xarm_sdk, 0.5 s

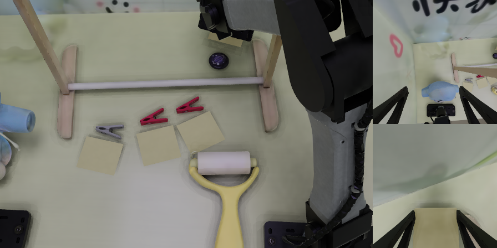R 469 -152 45, 62 -20 -75, -29 -96 1, 74. L 274 351 322, 49 0 -87, -1 -100 -1, 93. Camera -100 -87 703, 43 3 -90, 5 -100 -1
right.set_servo_cartesian([469.5, -152.2, 45.3, 178.9, -41.0, -16.2])
right.set_gripper_position(679)
left.set_servo_cartesian([274.2, 351.1, 321.9, -179.7, -29.5, -0.6])
left.set_gripper_position(850)

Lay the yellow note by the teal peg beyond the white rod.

right.set_servo_cartesian([462.9, -151.6, 21.3, 179.1, -39.6, -15.5])
right.set_gripper_position(641)
